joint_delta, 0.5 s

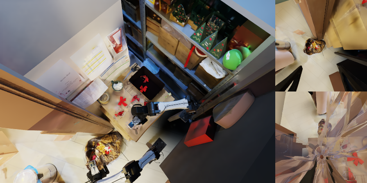R joints 51 112 107 -53 -22 -29, 260 190 204, 2 61 -79, 100 -6 -2, 24. L joints 68 129 119 -81 30 91, 238 600 120, 46 -20 -87, -39 -92 1, 95. Camera 189 235 1351, 19 -20 -96, -72 -69 0

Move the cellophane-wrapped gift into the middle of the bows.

R499491495506496494476
